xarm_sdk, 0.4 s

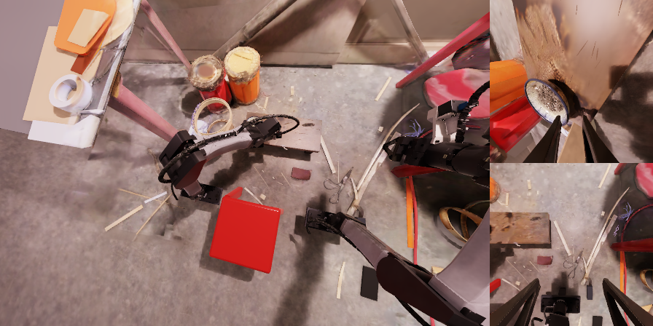R 270 -353 294, 43 1 -90, 4 -100 1, 87. L 336 96 46, 44 14 -89, -86 -21 -46, 30. Camera 67 19 730, 17 14 -98, 21 -97 -11
right.set_servo_cartesian([269.8, -353.2, 293.6, 179.1, -25.6, 2.9])
right.set_gripper_position(791)
left.set_servo_cartesian([335.7, 96.4, 45.6, -152.6, 1.7, -75.4])
left.set_gripper_position(274)

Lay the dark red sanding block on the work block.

right.set_servo_cartesian([263.1, -331.4, 262.9, 176.1, -24.1, 15.3])
right.set_gripper_position(788)
left.set_servo_cartesian([315.3, 103.3, 112.8, -153.0, -1.5, -71.0])
